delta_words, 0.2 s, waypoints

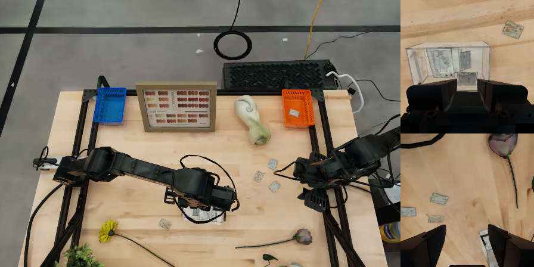R 300 882 201, -31 94 -15, -31 -24 -92, 49. L -30 939 172, -2 100 1, -99 -2 15, 27. Camera 1047, -1 91 40, 100 1 0

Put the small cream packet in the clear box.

R right 0 tipaway 0 close 1 L right 4 down 6 near 4 tipnear 1 ccw 1 close 26
